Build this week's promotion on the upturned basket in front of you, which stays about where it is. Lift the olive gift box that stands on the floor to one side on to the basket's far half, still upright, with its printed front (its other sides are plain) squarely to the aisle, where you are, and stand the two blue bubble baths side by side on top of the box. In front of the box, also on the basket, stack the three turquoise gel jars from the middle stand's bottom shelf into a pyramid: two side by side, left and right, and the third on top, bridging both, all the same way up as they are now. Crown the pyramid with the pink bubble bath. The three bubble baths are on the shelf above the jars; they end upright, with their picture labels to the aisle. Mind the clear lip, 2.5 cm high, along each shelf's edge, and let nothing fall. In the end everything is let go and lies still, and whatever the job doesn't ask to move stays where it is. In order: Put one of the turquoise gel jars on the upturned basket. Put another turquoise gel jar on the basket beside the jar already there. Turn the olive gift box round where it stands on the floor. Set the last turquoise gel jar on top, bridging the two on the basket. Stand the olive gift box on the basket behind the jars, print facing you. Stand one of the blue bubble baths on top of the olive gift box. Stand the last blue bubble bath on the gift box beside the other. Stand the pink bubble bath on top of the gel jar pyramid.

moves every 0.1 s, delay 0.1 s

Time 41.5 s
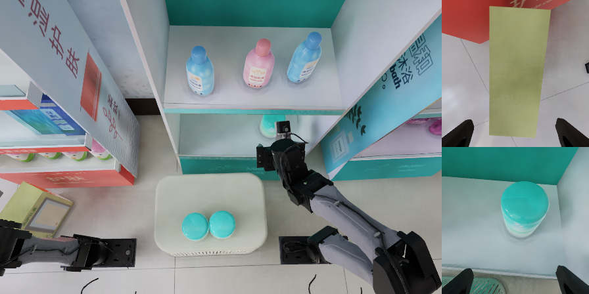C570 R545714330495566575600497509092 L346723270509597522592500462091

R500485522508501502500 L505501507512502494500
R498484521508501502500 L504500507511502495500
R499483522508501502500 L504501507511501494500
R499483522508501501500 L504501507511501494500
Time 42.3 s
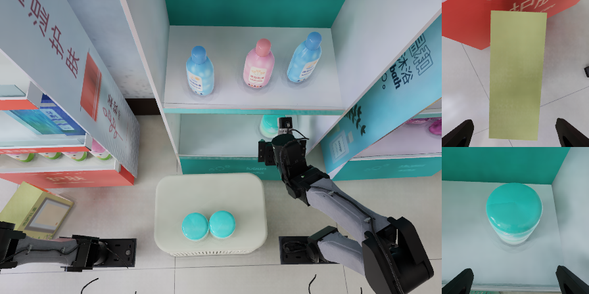C570 R547717335499566575600497504092 L345723270512595529592500461091

R497478517508499501500 L505501507508501496500
R496478516508499501500 L505501507508501496500
R496479515507499501500 L504501506506500496500
R496481513507499501500 L503500506504500497500
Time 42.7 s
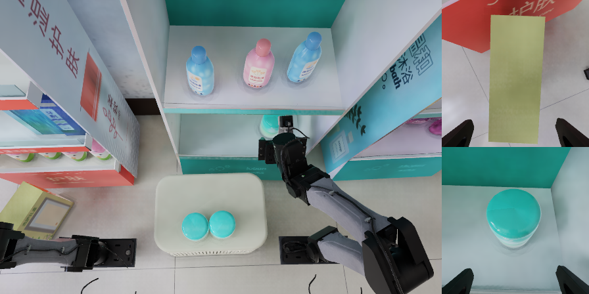C570 R547715336499564577600498504092 L346724270514593533592500460091

R498488509505499500500 L502499504503500499500
R499495504 L501499502
hold
hold
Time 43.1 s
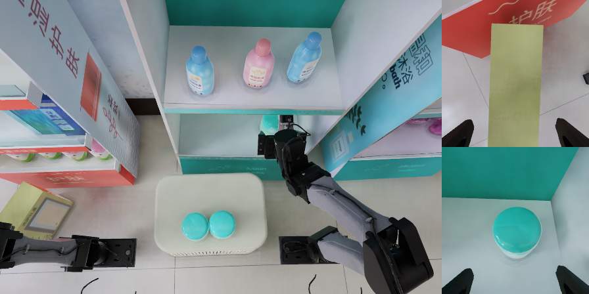C570 R546711339497560580600498504092 L347724272516592536592500460091

hold
hold
R501509512 L501511503499502500500
R502518524 L502522507499503500500
R502517523 L503523508499503500500
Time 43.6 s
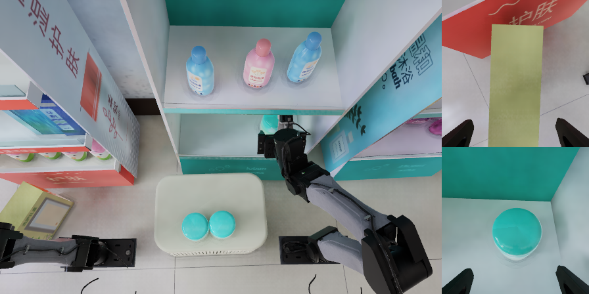C570 R546713341499560580600498504092 L347724272516592536592500460091

R498516526 L503532510499503500500
R494512531503498503500 L502536514500503502500
R494508527503498503500 L501530513500503502500
R494508520502498503500 L500530513
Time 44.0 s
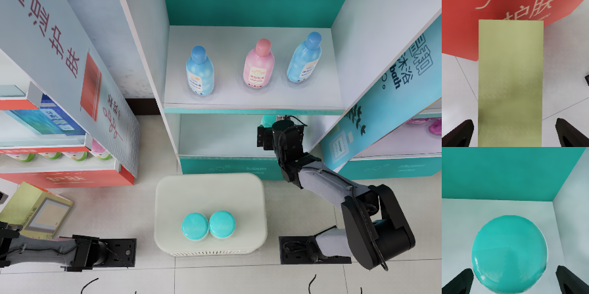C570 R548721349501562579600496502092 L349732274519592535590498457091

R494504516503497503500 L498528514500500503500
R494502512502497502500 L500528514
R496502507501498502500 L501526513
R496500502 L498517510
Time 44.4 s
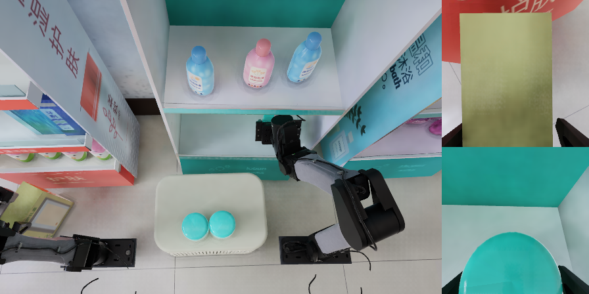C570 R547723354500561580600497502092 L350739276519592535589498455091

R496500501 L498511507
R497501500 L499508506
R497502499 L500507505
R497502499 L502507505
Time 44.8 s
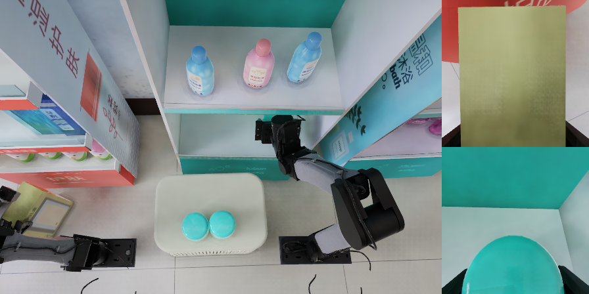C570 R547722355499560580600498503092 L349741277518592535590500456091

R498502499 L502507505
R499502499499499500467 L502506504
R500502499499500500467 L500504503
R500502499500500500482 L499502501
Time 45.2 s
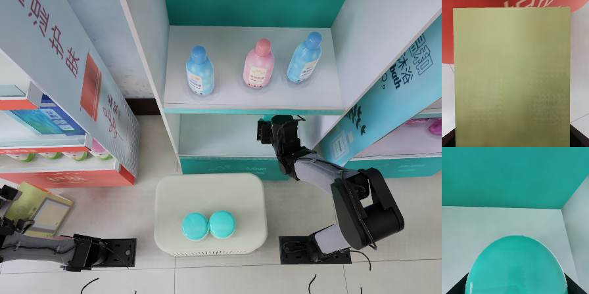C570 R546722355498560580600499504075 L349742278518592535590499456091

R500501499500500500485
R500502499500500500485
R500502499500500500485
L501500500500500500460
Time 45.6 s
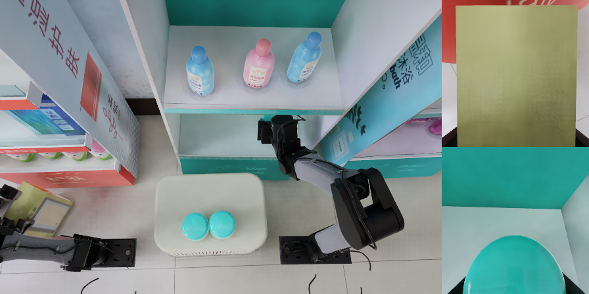C570 R546722355498560580600499504074 L349742278517592535590500457091

L501500500500500500460
L500500500500500500479
L500500500500500500483
L500500500500500500484
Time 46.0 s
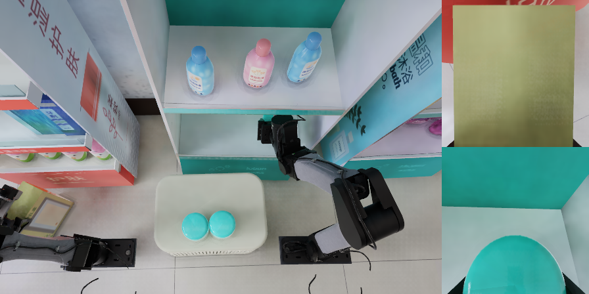C570 R546722355498560580600499504074 L349742278517592535590500457069

R500501499 L500500500500500500484
R500501498
R500502498
R500502498
R501494498
R500486498
R500472498 L500492500
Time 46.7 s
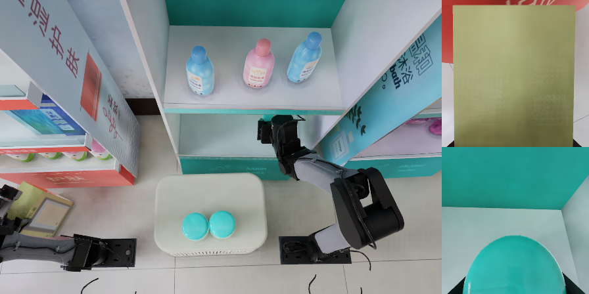C570 R546722355498560580600499504074 L349742278517592535590500457069

R500457498 L500484500
R501458500 L500478500
R500460505503500501490 L500474500
R498464509506501502490 L500470500
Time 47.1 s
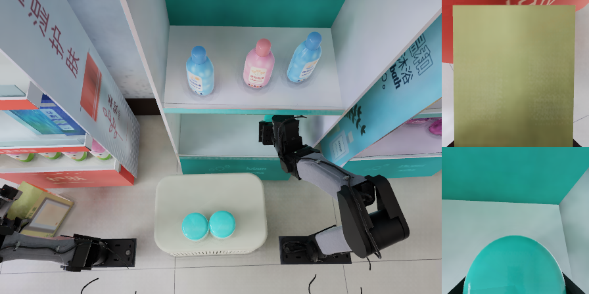C570 R547721352498565576600497505074 L349742278517592535590500457069

R498466510507501502490 L500468500
R498464512509501502490 L499465501
R498461514510501503490 L496463502
R497463513510501503490 L494461503502500504490
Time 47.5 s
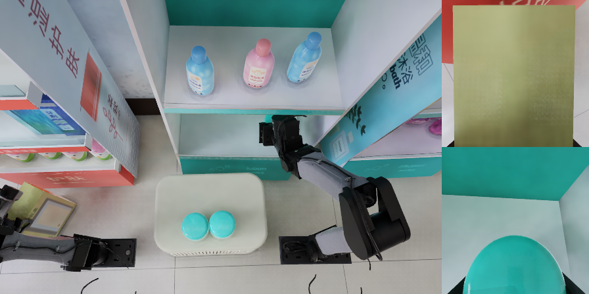C570 R547720351498567574600497505074 L351742277521592533590496457069

R498472510508501502490 L493460504502500504490
R500487505504501501490 L494462504502500505490
L494464504503500504490
R502504499 L496467503503500504490
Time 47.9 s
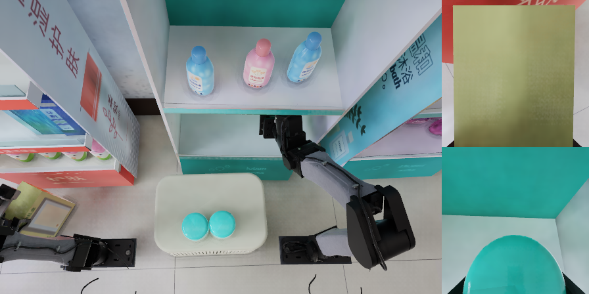C570 R546711355496560580600499505074 L350740277520592533590496457069

R502504499 L496468503502500504490
R502504499 L495468503503500504490
R502504499 L495468503503500504490
R501503499 L495471503503500504490
